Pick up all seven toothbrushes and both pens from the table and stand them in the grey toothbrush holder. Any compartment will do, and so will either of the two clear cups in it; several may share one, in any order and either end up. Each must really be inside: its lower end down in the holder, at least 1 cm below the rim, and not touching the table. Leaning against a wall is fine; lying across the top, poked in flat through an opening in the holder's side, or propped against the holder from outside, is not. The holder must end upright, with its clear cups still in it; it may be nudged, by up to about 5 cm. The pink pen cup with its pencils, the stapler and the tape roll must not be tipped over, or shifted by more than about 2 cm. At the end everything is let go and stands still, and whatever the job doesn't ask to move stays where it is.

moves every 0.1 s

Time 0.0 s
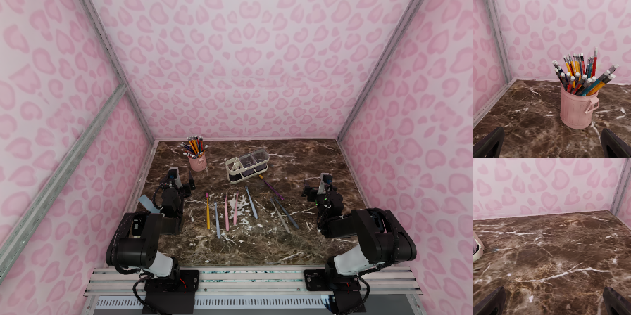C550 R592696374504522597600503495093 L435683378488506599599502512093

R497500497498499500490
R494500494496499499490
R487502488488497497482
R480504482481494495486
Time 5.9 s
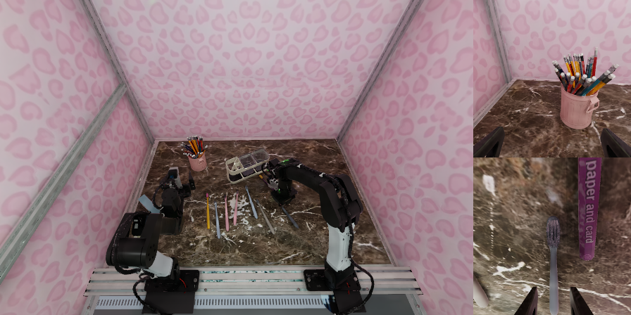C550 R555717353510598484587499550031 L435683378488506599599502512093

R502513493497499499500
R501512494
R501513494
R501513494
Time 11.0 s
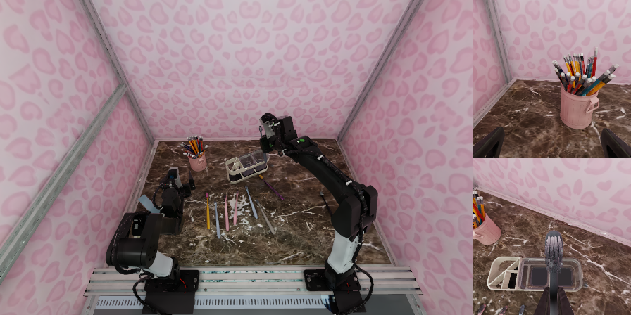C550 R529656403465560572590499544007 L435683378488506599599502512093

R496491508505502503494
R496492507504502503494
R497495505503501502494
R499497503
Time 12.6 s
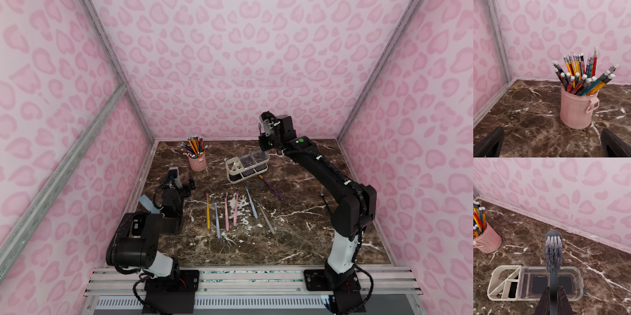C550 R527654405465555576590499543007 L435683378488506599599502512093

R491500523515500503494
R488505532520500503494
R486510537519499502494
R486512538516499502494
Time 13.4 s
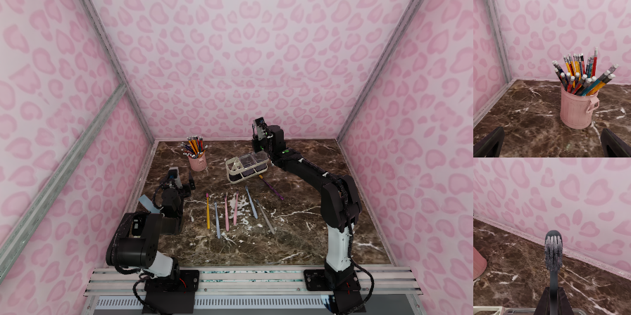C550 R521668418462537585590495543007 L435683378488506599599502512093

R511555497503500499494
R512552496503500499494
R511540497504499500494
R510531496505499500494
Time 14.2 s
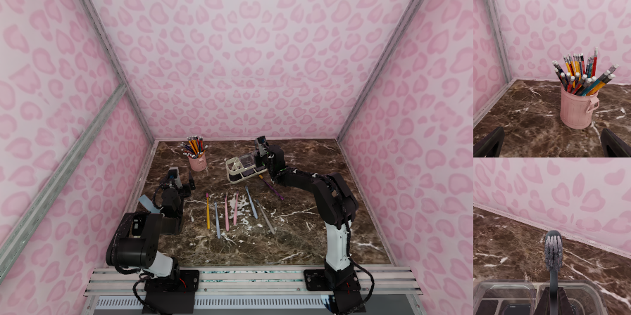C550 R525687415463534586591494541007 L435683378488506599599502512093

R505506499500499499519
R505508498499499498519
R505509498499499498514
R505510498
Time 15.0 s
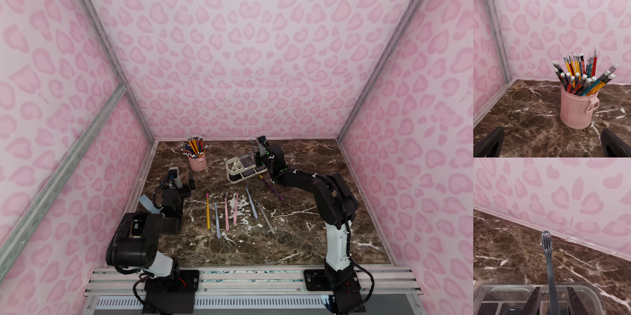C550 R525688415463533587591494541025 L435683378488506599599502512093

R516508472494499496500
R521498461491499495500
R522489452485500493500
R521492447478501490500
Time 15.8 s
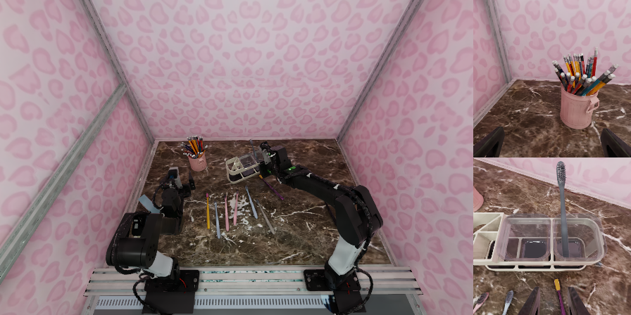C550 R531689392471567568590496543028 L435683378488506599599502512093

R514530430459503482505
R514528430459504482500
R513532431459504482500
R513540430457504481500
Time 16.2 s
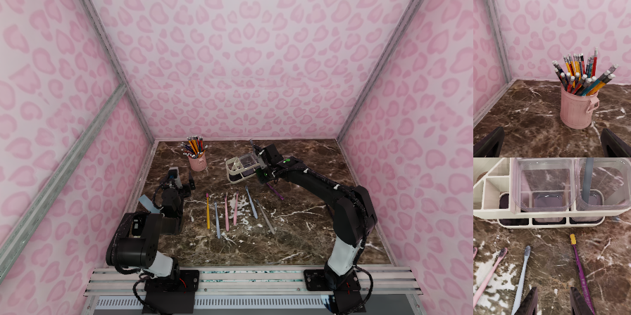C550 R529692377481588543591499542031 L435683378488506599599502512093

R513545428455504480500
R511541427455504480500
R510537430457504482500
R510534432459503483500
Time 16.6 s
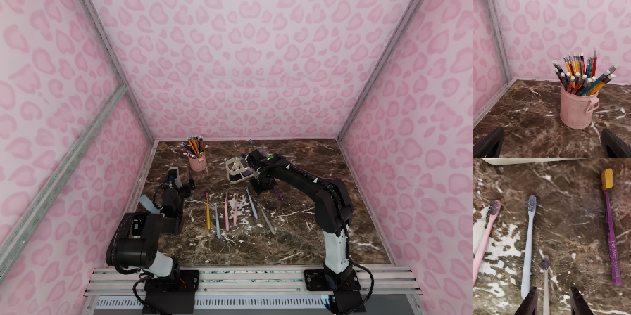C550 R527705363496599510592499540031 L435683378488506599599502512093

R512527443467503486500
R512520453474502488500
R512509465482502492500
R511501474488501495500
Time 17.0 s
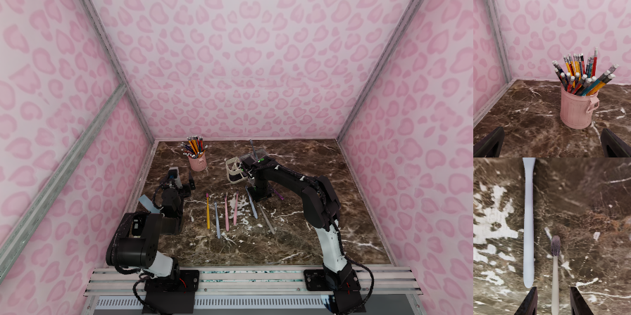C550 R527712355504599491592500538031 L435683378488506599599502512093

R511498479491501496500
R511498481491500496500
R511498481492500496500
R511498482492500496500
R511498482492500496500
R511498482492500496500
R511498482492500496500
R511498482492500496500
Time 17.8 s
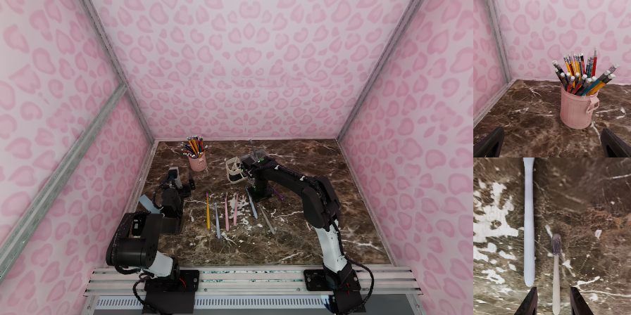C550 R527712354504599490593500537031 L435683378488506599599502512093

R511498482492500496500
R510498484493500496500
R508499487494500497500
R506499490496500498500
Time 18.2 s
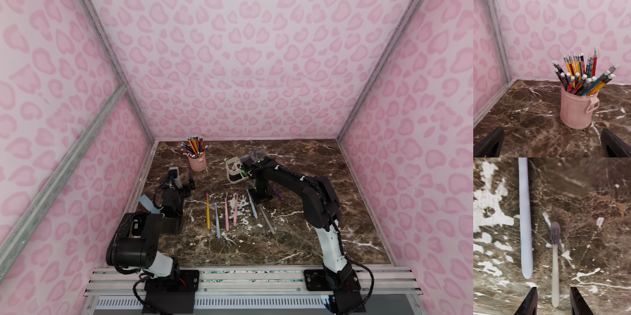C550 R529711352506599485593500537031 L435683378488506599599502512093

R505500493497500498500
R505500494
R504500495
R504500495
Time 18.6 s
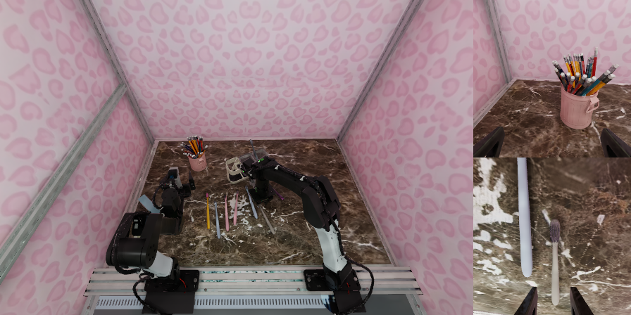C550 R529711351507599484593500537031 L435683378488506599599502512093

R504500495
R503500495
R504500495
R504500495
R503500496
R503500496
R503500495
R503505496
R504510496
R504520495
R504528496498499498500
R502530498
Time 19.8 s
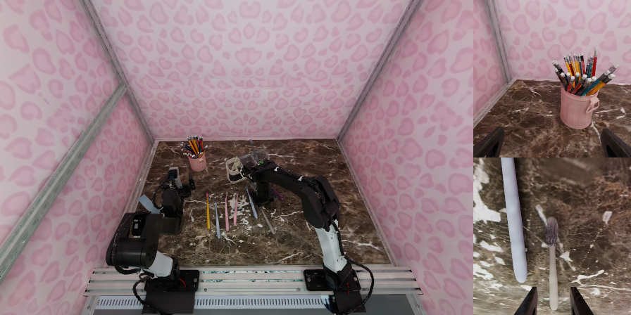C550 R530716349508598482593499537031 L435683378488506599599502512093

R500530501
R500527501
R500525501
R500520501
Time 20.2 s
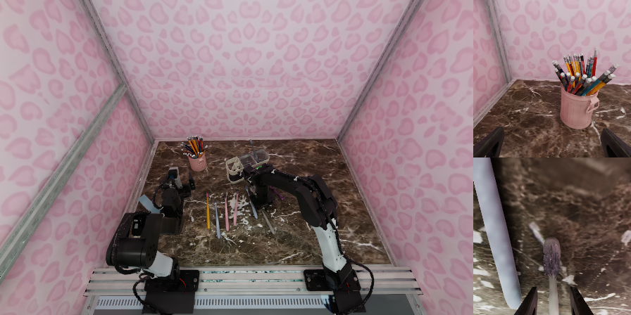C550 R530722349508598482593499537031 L435683378488506599599502512093

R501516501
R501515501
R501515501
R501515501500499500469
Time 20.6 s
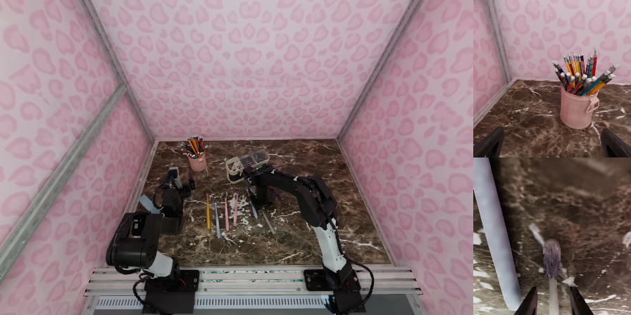C550 R530722349508598482593499537021 L435683378488506599599502512093

R501515501500499500469
R502515500499499499488
R503514500499499499494
R503514500499499499494
R503514500499499499494
R503508500
R503502500
R504486503502499500494
R505470507504499501494
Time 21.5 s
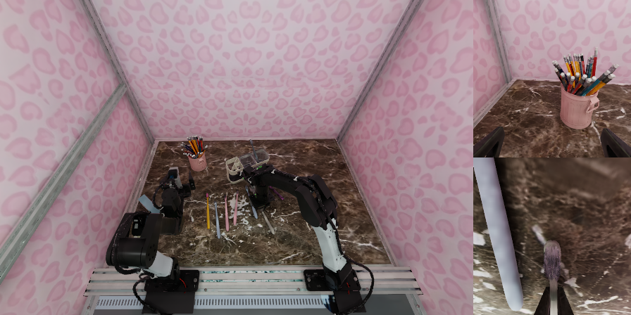C550 R530722349508598482593500537007 L435683378488506599599502512093

R507454516510499503494
R507441526516499507494
R510438535521498508494
R513442541523498508494
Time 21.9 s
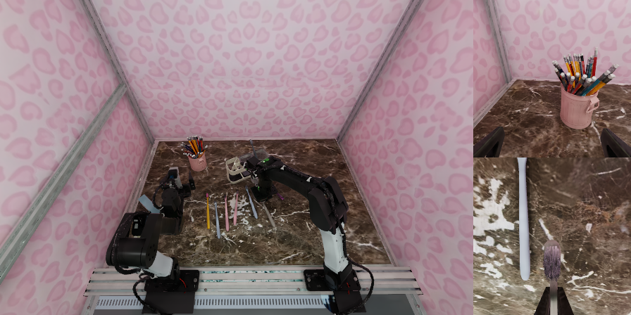C550 R530707355500600495593502537007 L435683378488506599599502512093

R514449545524497508494
R512452548525497508494
R511451552526497509494
R509448555528497510494
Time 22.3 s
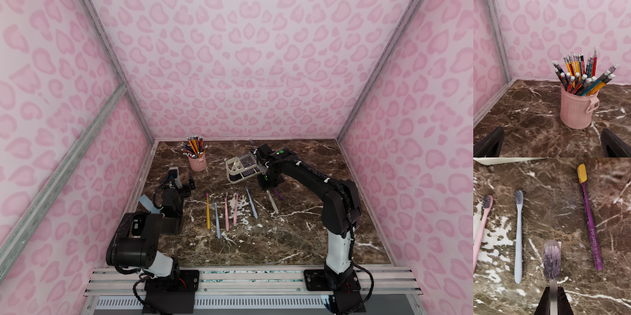C550 R535696367492599514593502538007 L435683378488506599599502512093

R508447556528497510494
R507447556529497511494
R507445557530496511494
R507443557531497511494
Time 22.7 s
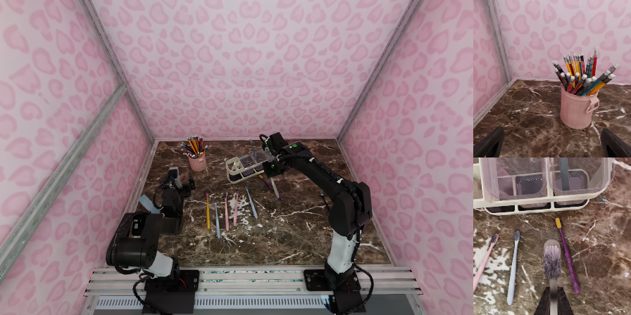C550 R538685381484592535592502538007 L435683378488506599599502512093

R505441557531497511494
R503438557532496512494
R502435556532496513494
R502432555532496513494
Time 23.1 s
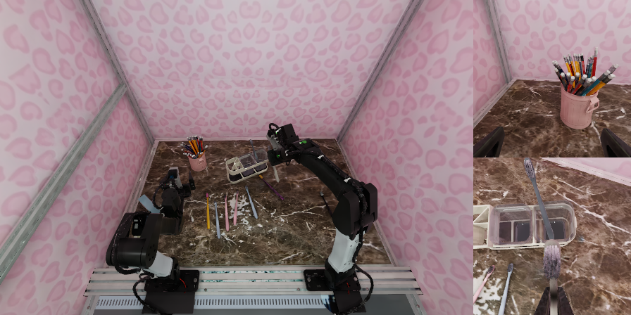C550 R541675395476581554592501539007 L435683378488506599599502512093

R501428552532497512494
R499426549531497512494
R498436539525497509494
R497447530520497507494
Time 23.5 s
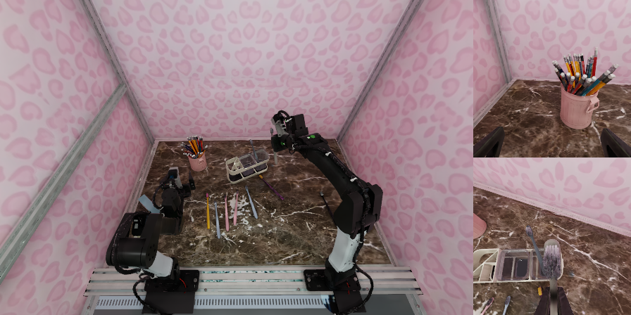C550 R542659406468564569591502541007 L435683378488506599599502512093

R498466521514498504494
R498482516509498502494
R500490513506499501494
R500490512506499501494
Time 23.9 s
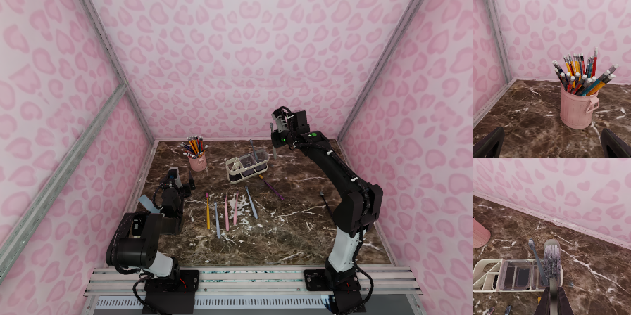C550 R541655409466561572591502542007 L435683378488506599599502512093

R501488511506500501494
R502487510507500501494
R502487510507500501494
R502488510506500501494
R502488510507500501494
R502488510507500501494
R502488510506500501494
R502488510506500501494
R502488510506500501494
R502488510506500501494
R502488510506500501494
R501489509506500500494
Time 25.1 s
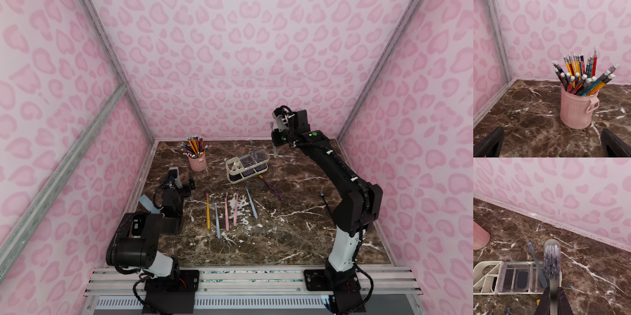C550 R541654410466559573591501542007 L435683378488506599599502512093

R500491507505499500494
R499495504503499500494
R499497503
R500498502
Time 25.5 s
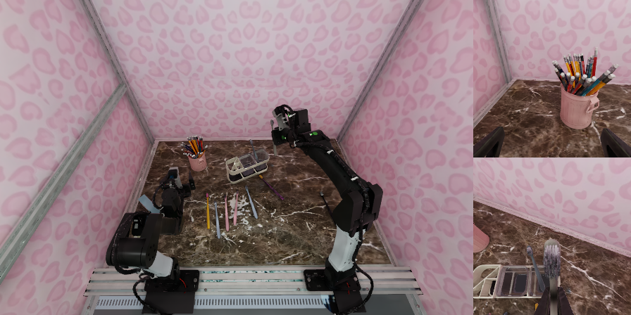C550 R541653411465557574591500542007 L435683378488506599599502512093

R500498502
R500498502
R500498502
R500498501
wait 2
R497499506504500503494
R495499511507500505494
R490501522512501510494
R486503531516501514494
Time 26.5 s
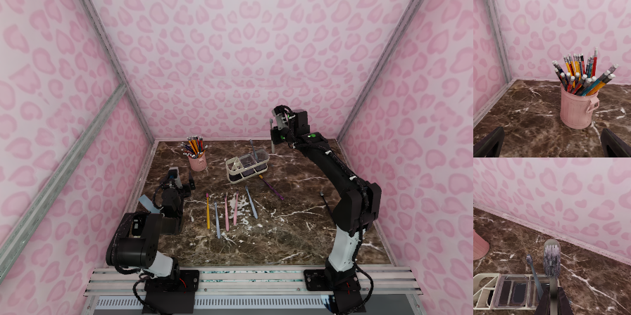C550 R539653414463550578590501543007 L435683378488506599599502512093

R483505537516502514494
R482508539514501513494
R486518528509501509494
R490528515506501506494
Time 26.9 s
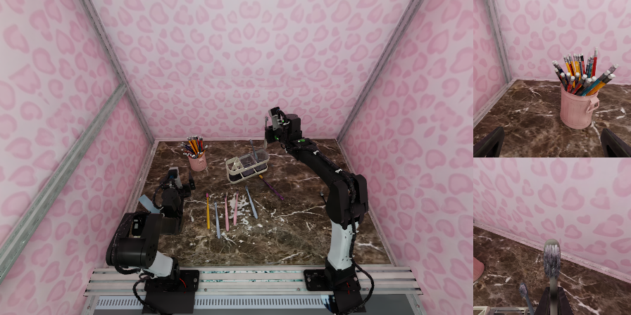C550 R535659425459538583590504542007 L435683378488506599599502512093

R495539502504501505494
R498549496503501504494
R499553492502501503494
R499549491503501503494
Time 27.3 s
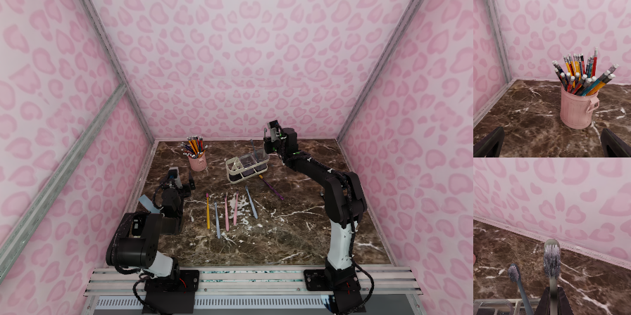C550 R536677423459538583591505542007 L435683378488506599599502512093

R499539492504501503494
R498530493504501503494
R498517495504501503494
R498509496504501503494
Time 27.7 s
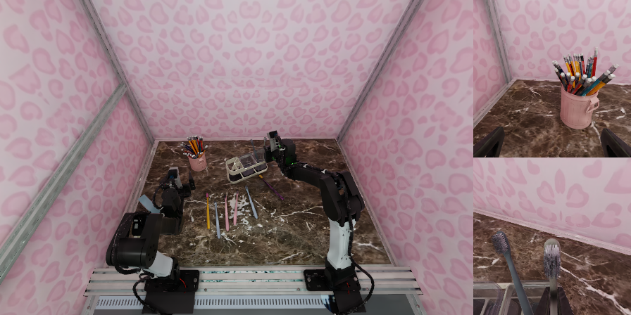C550 R536687420459536584590505542007 L435683378488506599599502512093

R497504497503501502494
R497504497
R497505497500501502519
R497507496499501501519
